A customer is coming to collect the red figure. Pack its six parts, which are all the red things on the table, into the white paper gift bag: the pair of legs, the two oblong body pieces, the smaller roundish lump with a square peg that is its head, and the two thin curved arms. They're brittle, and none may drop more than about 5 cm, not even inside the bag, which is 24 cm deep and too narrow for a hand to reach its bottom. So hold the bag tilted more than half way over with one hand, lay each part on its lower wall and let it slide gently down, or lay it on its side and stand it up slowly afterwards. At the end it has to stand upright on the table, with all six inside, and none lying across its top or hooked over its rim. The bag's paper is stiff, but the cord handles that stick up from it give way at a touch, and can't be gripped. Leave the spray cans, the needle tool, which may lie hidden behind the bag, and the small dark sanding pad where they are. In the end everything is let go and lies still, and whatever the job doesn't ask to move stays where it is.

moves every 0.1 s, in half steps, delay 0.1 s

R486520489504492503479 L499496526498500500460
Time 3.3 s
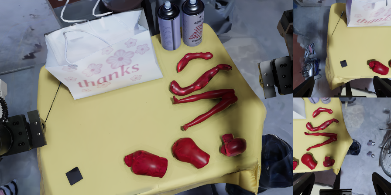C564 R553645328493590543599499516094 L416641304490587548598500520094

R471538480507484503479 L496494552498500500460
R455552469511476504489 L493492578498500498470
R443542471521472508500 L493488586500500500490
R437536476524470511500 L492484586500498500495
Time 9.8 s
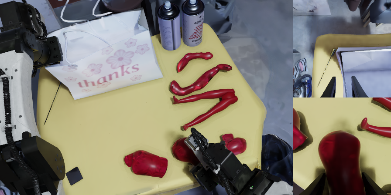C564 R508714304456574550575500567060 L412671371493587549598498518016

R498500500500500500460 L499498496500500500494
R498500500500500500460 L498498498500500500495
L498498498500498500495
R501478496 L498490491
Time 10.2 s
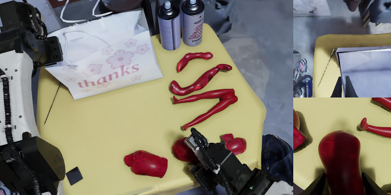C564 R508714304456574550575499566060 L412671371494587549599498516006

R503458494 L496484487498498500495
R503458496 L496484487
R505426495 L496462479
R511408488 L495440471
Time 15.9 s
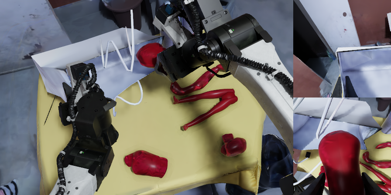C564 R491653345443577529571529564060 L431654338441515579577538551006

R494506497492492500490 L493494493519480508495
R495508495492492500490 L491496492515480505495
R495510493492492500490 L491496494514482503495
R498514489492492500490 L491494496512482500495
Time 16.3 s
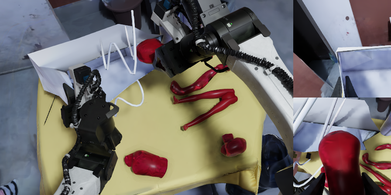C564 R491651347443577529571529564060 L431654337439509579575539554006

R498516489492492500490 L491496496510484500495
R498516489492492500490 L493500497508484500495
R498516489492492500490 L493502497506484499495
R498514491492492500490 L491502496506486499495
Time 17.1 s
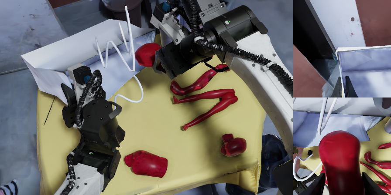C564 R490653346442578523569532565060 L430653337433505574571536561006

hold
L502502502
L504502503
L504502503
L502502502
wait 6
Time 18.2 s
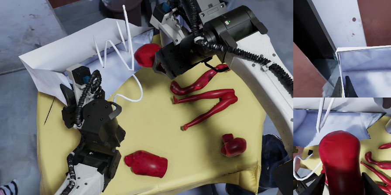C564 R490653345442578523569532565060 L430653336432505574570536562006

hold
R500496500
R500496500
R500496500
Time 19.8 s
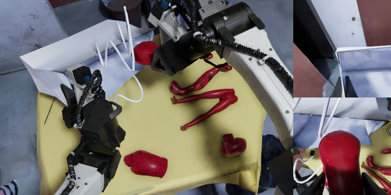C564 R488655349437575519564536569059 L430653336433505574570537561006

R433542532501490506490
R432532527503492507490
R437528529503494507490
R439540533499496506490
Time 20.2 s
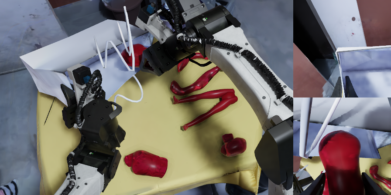C564 R480662353435574517560536572059 L430653336433505574570537561006

R452538527
R457534522
R461526521
R459524521
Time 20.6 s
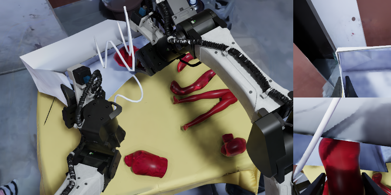C564 R475666355434574516559537572059 L430653336433505574570537561006

R461528521
R464530517
R468530518
R468528518
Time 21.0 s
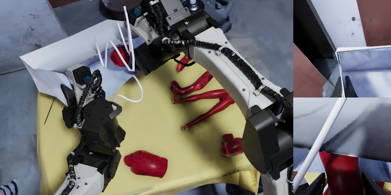C564 R471668357433573516558537573059 L430653336433505574570537561006

R468528518
R472526517
R477524514
R481522513
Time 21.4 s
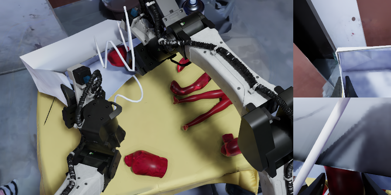C564 R469669358433573516558538573059 L430653336433505574570537561006

R484520511
R484520511
R484520511
R486520510
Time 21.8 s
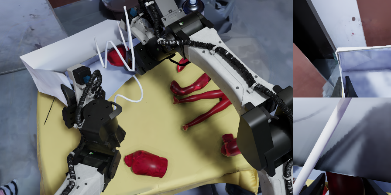C564 R468669359433572516557538573059 L430653336433505574570537561006

R493514505
R498506502
R502500502
hold
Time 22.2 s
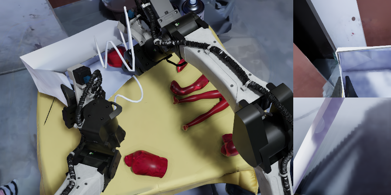C564 R467672359433573515558538572059 L430653336433506574570537561006

R500500500500500500516
R500500500500500500516
R500502500500500500515
hold
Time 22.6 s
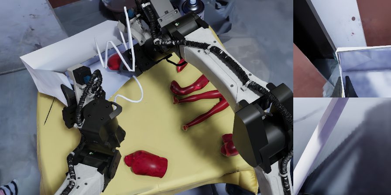C564 R467671359433573515558538572074 L430654336433506574570537561006

hold
hold
R514492490
R527482485
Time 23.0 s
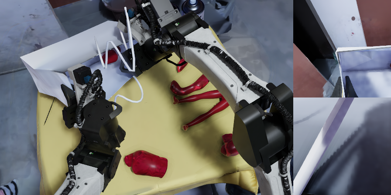C564 R467671360433573515558538572075 L430654336433506574570537561006

R548466475
R567448460
R579450438500498500515
R581456420502496500515
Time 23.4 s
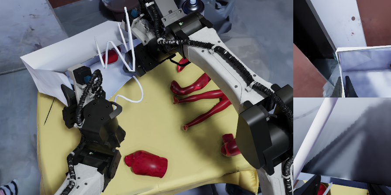C564 R471670358434573516559538571078 L430654336433506574570537561006

R553494406504492501508
R523524411506488503500
R507532434507488503500
R497534440513488507500 L498502500505500495495
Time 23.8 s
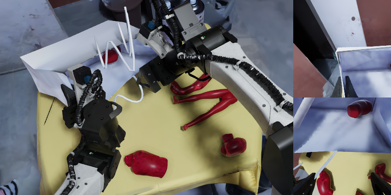C564 R480671346436575515560538571089 L430654337433506574570537561006

R495526440521486508500 L498510498508500491495
R498514445521488508500 L498512498508500489495
R500506445527486509500 L497522495511500486495
R503508443531484510500 L493536495512500482495
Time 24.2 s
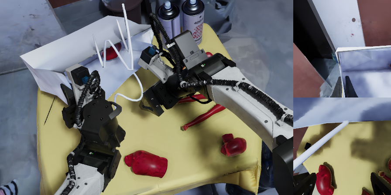C564 R479680336434574513556537574089 L430653337433505574571532562006

R509512445529484508500 L493540495510500482495
R509512441531482508500 L491552492508500481495
R509512441535480509500 L490564490506500479495
R511510445533482508500 L490566490503502482495
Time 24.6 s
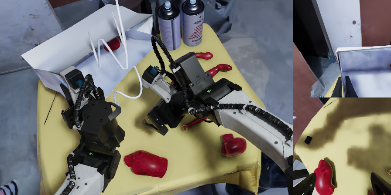C564 R480686327431571514550531581089 L430653336433504574574518565006

R509512441535480509500 L489570492506502481495
R509512441537480509500 L489570494506502479495
R511512445533482506500 L491564494506502481495
R511514443533482506500 L491564492508502481495
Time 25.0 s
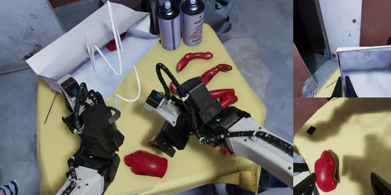C564 R482691316428568516541523588089 L429658336434506575575507566006

R508512449533482508500 L494562491508500481495
R511516445531482508500 L492562490508500481495
R509506465525488507500 L494552491503500486495
R507500475525490507500 L492548490502500488495
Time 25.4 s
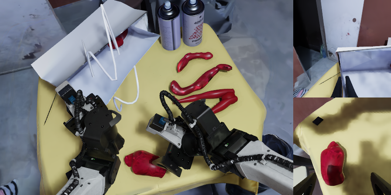C564 R483696306426565516533515593089 L428663336435508575575496566006

R506500479523492507500 L492546490502500488495
R507506473522490504500 L492550490502500490495
R509506475518492503500 L492550490500500492495
R508504479518492503500 L492548490497500493495
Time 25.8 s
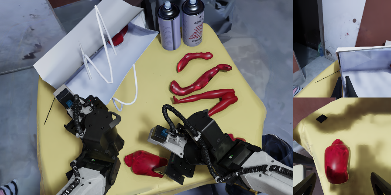C564 R484697302424563517529509595089 L428665336435507576575489565006

R510502482516494503500 L492544490497500493495
R510504482516494503500 L492542488497500493495
R510504482516494503500 L492544488497500495495
R510504482514494503500 L492546488495500495495
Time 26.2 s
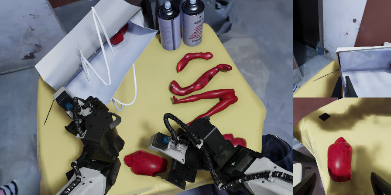C564 R484698300423561517526506596089 L428666336435508576574485565006

R509502487512496502500 L492544488493500497495
R507498493511498504500 L492542488492500498495
R507498495510498502500 L492540488492500500495
R507498495510498502500 L492540488490500500495
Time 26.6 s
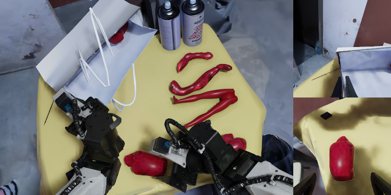C564 R484699298422561518525504597089 L428667336435508576574482565006

R507498495508498502500 L492540488490500500495
R507498495508498502500 L494534491489500502495
R507498495506498501500 L497524493494500501495
R505500497 L498512498
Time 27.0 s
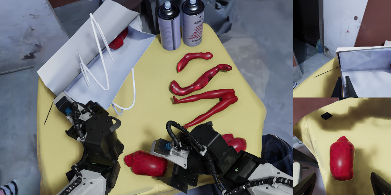C564 R485698298422560519524502597089 L427671334435510576574484565006

hold
hold
hold
hold
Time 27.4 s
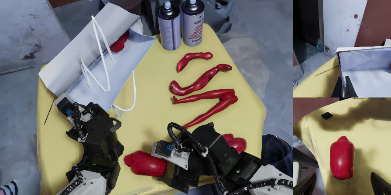C564 R485698298422559519524500597089 L427672334436511576574485565006

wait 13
R483524503
R465550503500498502500
R463552503
R466550508
R460534517505504507500
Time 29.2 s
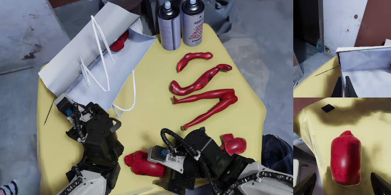C564 R482707297423562516521501598089 L427672334436511576574485565006

R462532517503504507500
R471530513501504504500
R479514514503504507500
R484508511503504507500
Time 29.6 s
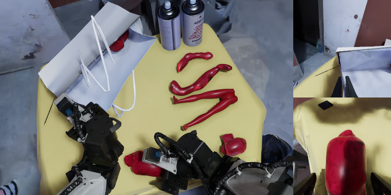C564 R478712298422561517521500598089 L427672334436511576574485565006

R489506506499502504494
R494508501498502502494
R496508499496502499488
R498510498496502497488
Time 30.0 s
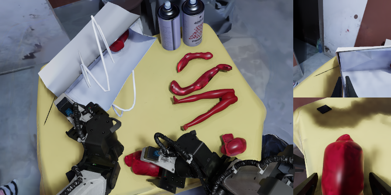C564 R476712299421558519522499598082 L427672334436511576574485565006

R498512498494502497488
R498512498494502497488
R500512500496502497488
R498508500498500500488
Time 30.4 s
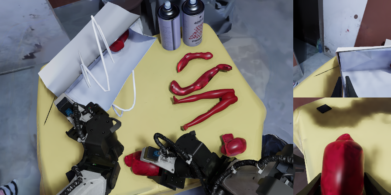C564 R476712299421558518522499597064 L427672334436511576574485565006

R498504500498500500488
R500504498498500500494
R500504498498500498494
R505484497498500498494
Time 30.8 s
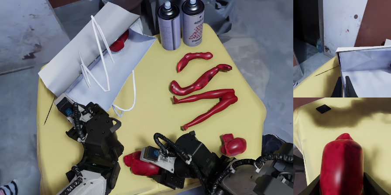C564 R476712299421558519523500597062 L427672334436511576574485565006

R509462496498500498504
R517424495
R519388498
R509402504
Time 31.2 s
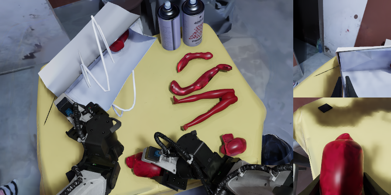C564 R478708298422560518523501597062 L427672334436511576574485565006

R506444501
R511492498497498495500
R511502498497498495500
R504490503
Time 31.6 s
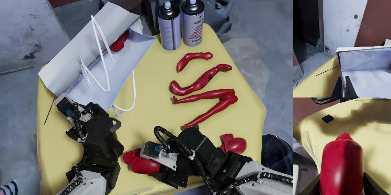C564 R478700298422559518523501597062 L427672334436511576574485565006

R501484506
R497480506503498505500
R493480503505496505500
R491478502505496507500
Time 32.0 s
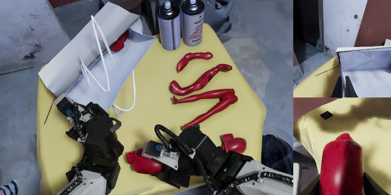C564 R480701298423562518524502597062 L427672334436511576574485565006

R491478502505496507500
R493482503503498505500
R495490503
R498496502
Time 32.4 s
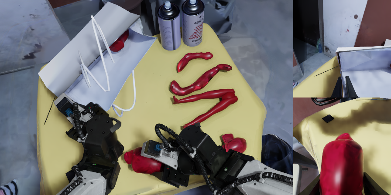C564 R479698298421559517522501597062 L427672334436511576574485565006

hold
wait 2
R518486514497508493500
R535470527496514489500
R551438551494524480500
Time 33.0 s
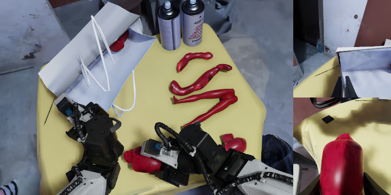C564 R480697299422560518524501597062 L427672334436511576574485565006

R562424561491530472500
R551420563486530465500
R545430562483532460500
R522442555479528459500
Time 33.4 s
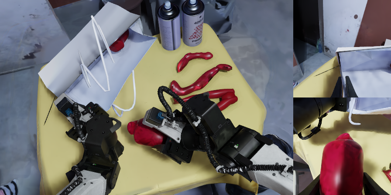C564 R484677311427562529536499593062 L427672334436511576574485565006

R504456554477528459500
R484462550477524463500
R470458547478524467500
R459456545481522470500
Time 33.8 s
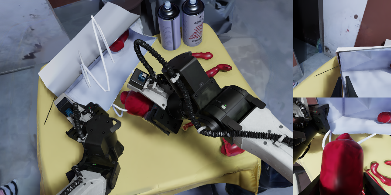C564 R480659323438571534545497589062 L427672334436511576574485565006

R452456546483522472500
R456496547483522474500
R460538549483520474500
R477568536483516474500
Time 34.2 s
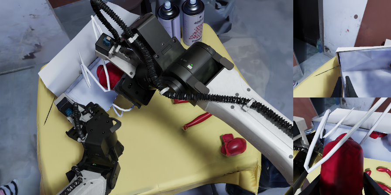C564 R468645332442574535549497587062 L427672334436511576574485565006

R475588536486512479500
R470590537491510484500
R469576535494510489500
R459576545498508491500
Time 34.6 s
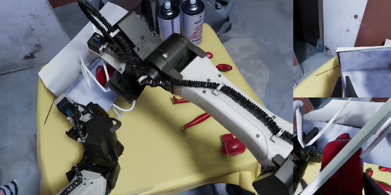C564 R464654337449580532552499586062 L427672334436511576574485565006

R454570548499508494500
R454562550503508496500
R464546540502508498500
R469540533502508498500
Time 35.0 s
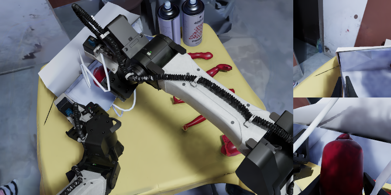C564 R459663342451582530552499585062 L427672334436511576574485565006

R472536531502508498500
R471538533502508498500
R474544530501506496500
R477544526501506496500
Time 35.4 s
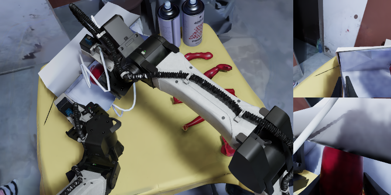C564 R456665345450581531552499585062 L427672334436511576574485565006

R479540524501506496500
R481538523501508496500
R481538525501508496500
R481540523501508494500
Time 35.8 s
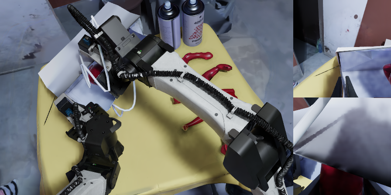C564 R454667347450581531552499585062 L427672334436511576574485565006

R484536519501506494500
R487534516501506496500
R489530512501506496500
R491530513501506496500
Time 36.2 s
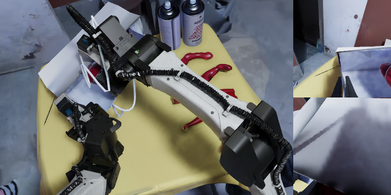C564 R453668348450581532552499585062 L427672334436511576574485565006

R492532511499506494500
R494532511499508494500
R494530509499506494500
R495520505499504496500
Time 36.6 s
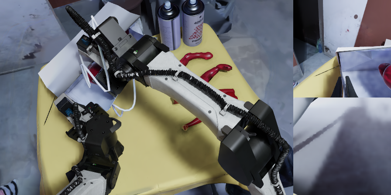C564 R453670349451581532553498585062 L427672334436511576574485565006

R497506504
hold
hold
hold
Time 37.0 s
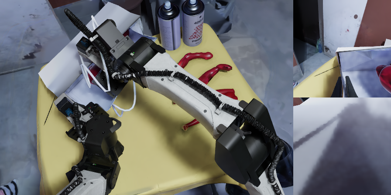C564 R452672350453582533554498584062 L427672334436511576574485565006

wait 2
R502502498
R502502498
R503502496
R503502496
R503502496
R503502496
R503502496
R503502496
R502502498
hold
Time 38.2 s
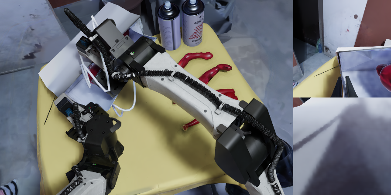C564 R452672350453582533554498584062 L427672334436511576574485565006

R502502498500500500516
R502500500500500500516
R502500500500500500511
hold
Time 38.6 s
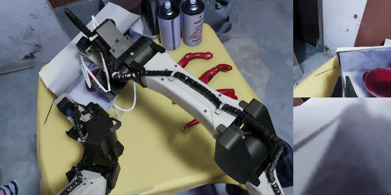C564 R452672350453582533554498584077 L427672334436511576575485565006

hold
hold
R513486486
R525470474
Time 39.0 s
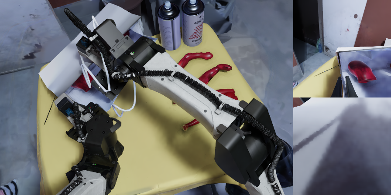C564 R452672350453582533554498584077 L427672334436511576574485565006

R548448454
R569422438502502500500
R584426433504506503517
R590448436504508503517
